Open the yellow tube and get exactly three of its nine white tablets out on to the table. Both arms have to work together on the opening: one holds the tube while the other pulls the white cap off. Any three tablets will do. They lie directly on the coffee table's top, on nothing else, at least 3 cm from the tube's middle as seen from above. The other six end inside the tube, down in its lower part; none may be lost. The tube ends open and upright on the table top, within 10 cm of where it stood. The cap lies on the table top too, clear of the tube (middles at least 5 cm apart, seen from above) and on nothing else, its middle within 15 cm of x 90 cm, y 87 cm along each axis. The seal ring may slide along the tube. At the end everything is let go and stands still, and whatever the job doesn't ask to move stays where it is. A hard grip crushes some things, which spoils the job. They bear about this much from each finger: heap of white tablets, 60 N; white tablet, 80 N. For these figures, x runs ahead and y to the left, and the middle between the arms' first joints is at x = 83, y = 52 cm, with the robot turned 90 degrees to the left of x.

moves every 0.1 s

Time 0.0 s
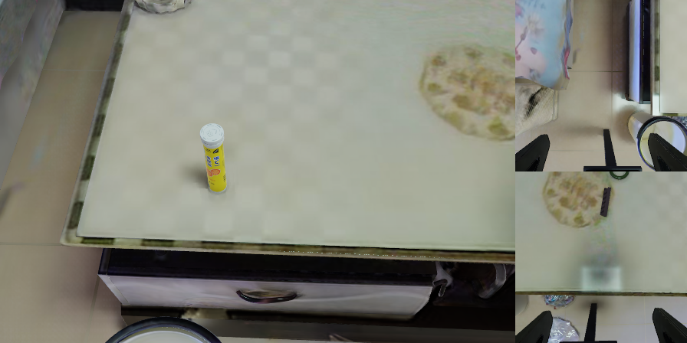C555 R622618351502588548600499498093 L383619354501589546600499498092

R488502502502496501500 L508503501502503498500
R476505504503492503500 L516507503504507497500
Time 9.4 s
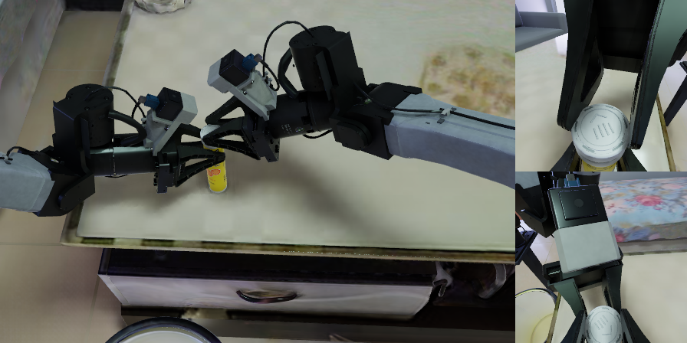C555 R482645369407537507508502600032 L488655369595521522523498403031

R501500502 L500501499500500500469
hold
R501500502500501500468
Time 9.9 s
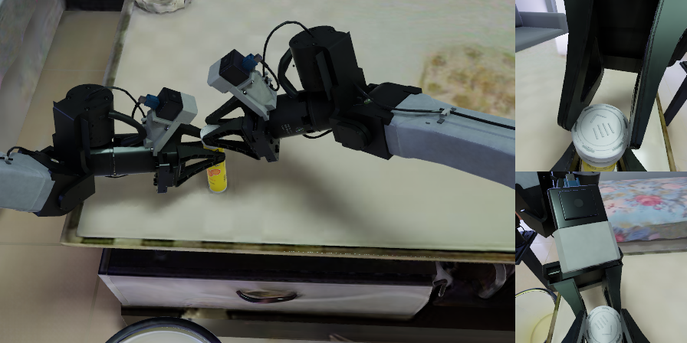C555 R482645369407537507508502600032 L488655369595521522523499403031

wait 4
R500493500 L500503499
R501486500 L500504499
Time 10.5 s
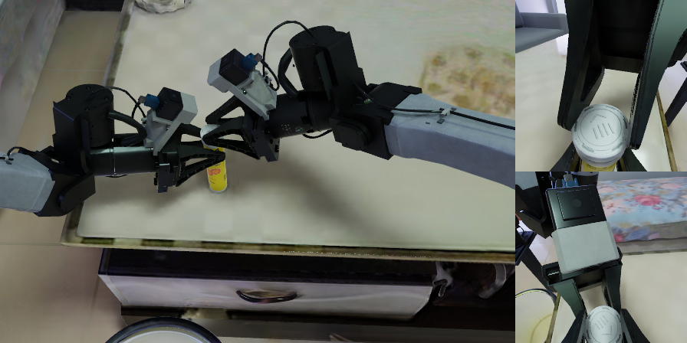C555 R482645369407537507509502600032 L488655369595521523523499403031

R500485500 L500505498
R500480500 L499505498
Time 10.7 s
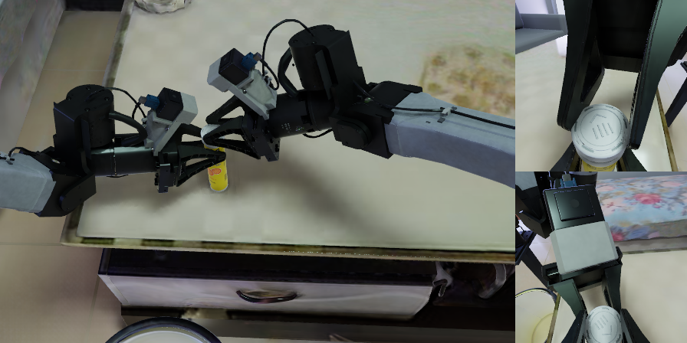C555 R482645369408538507509503600032 L488655369595520523523499403031

R500476500 L499505498
R499473500 L498505498
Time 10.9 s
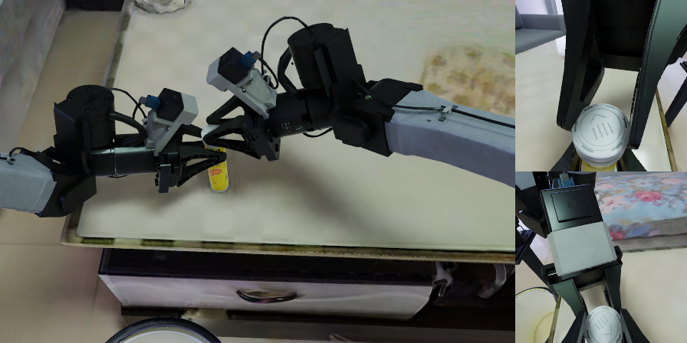C555 R482645369408539507509504600032 L488655369595520522523499403031

R499471500503499502490 L498505499
R499469501503499503490 L498505499
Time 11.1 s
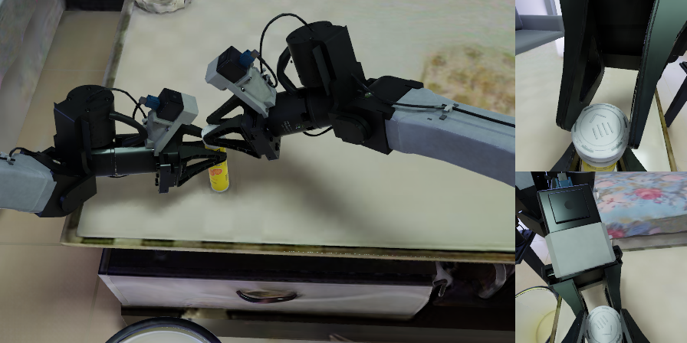C555 R482644369409541507510504599032 L488655369596520522523500403031

R498467501504499504490 L498505499
R498465500504499505490 L498505499
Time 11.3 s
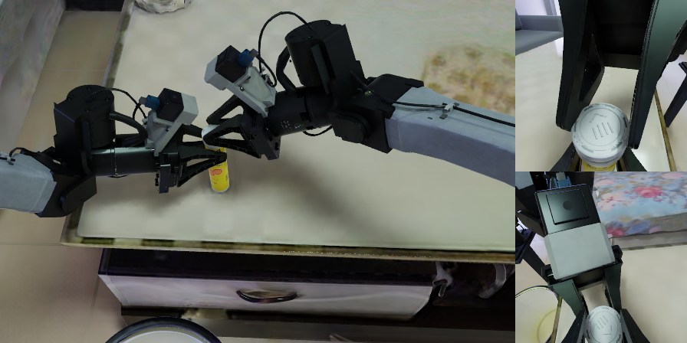C555 R482644369409542507510505599032 L488655369596520522522500402031

R497466500504498505490 L498506499
R497466500505498505490 L498505499
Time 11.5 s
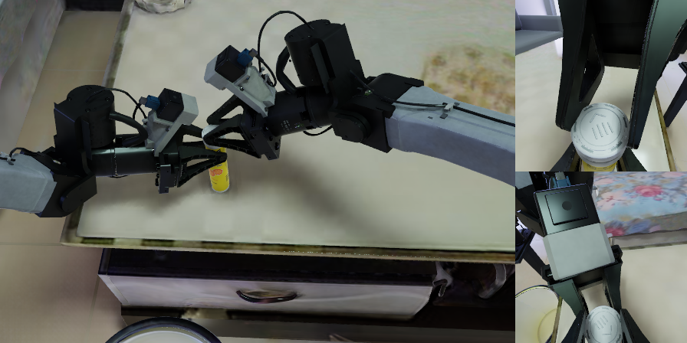C555 R482644369410542507510505599032 L488655369596520522522500402031

R497466500505498506490 L498504499
R497466500505498506490 L499502499
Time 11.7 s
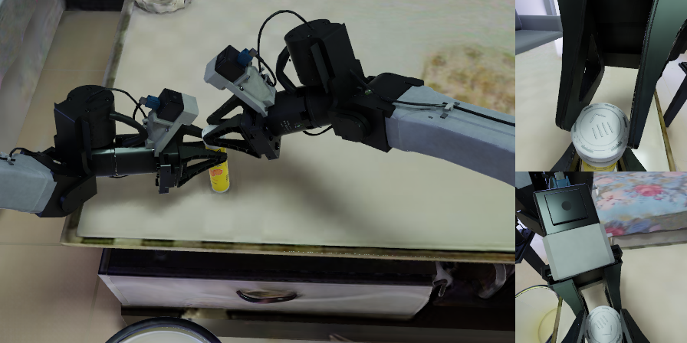C555 R482644369410543507510505599032 L488655369596520522522500402031

R497466500505498506490 L499502499
R497466500505498506490 L498502499
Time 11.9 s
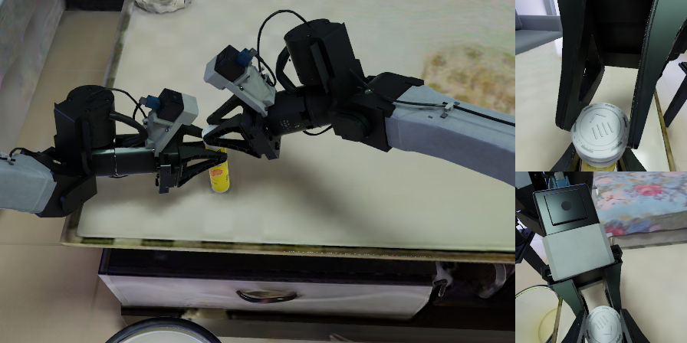C555 R482644369410543507511506599032 L488655369596519522522499402031

R497466500505498506490 L498502499
R497467500505498506490 L498502499
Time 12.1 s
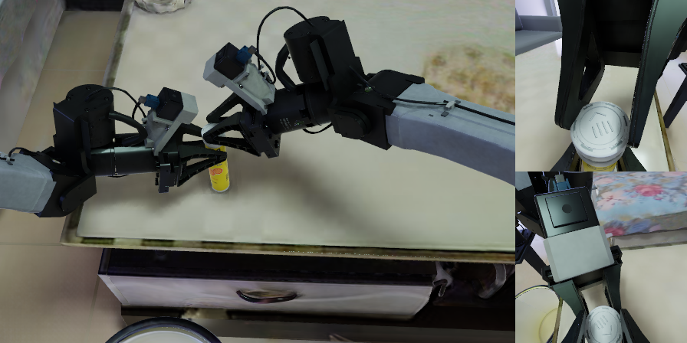C555 R482643369410543507511506599032 L488654369596519522522499403031

R497470500505498506490 L499504499
R501488498502499502490
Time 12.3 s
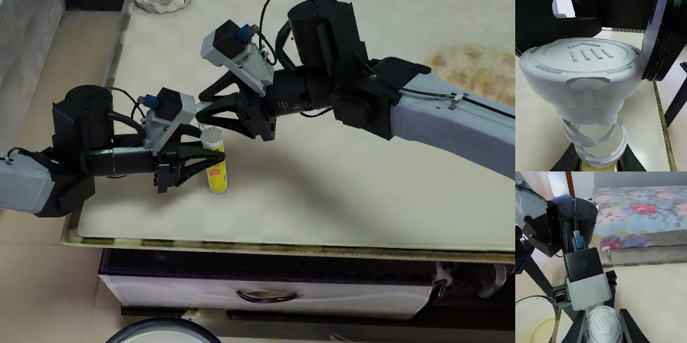C555 R481633370407535509509500600032 L487655369595520523523498403031

R504509496
R503512496497500497490
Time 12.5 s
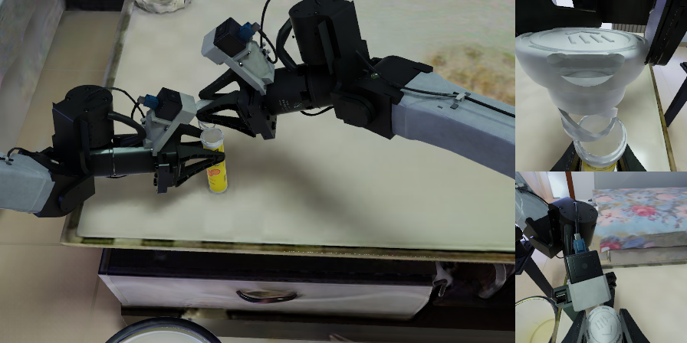C555 R481633370407535509509500600032 L487655369595520523523498403031

R503512496497500497490
R503512496497500497490
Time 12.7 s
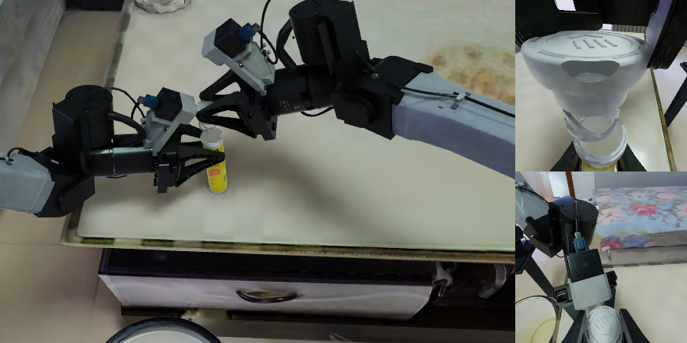C555 R481633369407536508509500600032 L487655369595520523523498403031

R503511497498500498490
R502508498
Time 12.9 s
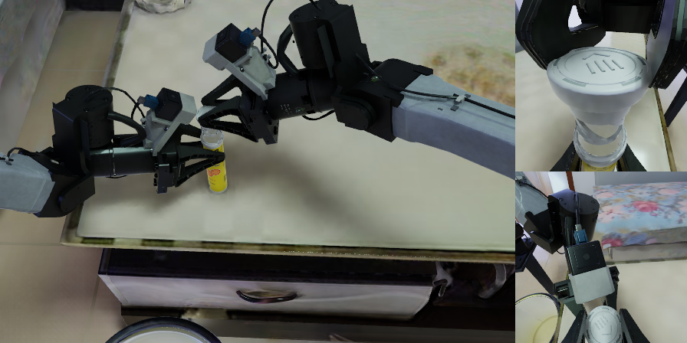C555 R481635369408537508509502600032 L487655369595520523523498403031

R501503499
hold
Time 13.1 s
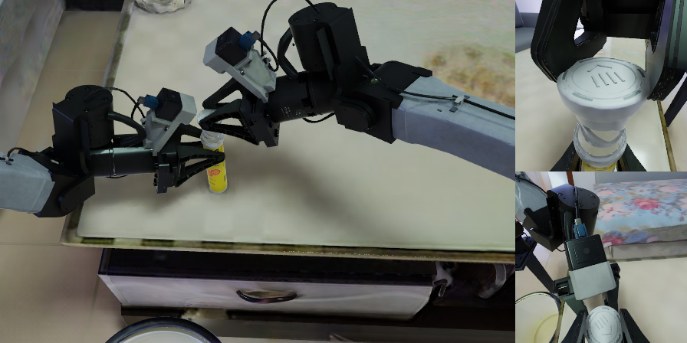C555 R482636369408538508509502600032 L487655369595520523523499403031

hold
hold
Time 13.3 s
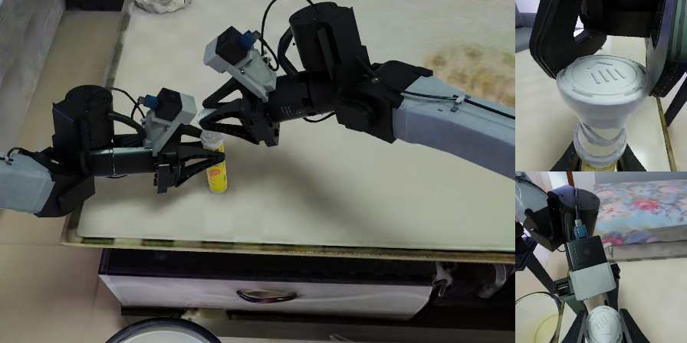C555 R482636369408538508509502600032 L487655369595520522523499403031

hold
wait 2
R505492500
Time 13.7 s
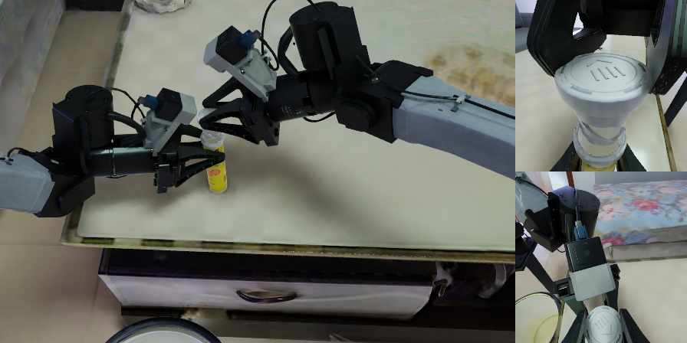C555 R482635369408537508509502600032 L487655369595520522523499403031

R511483500
R524479499500501500490
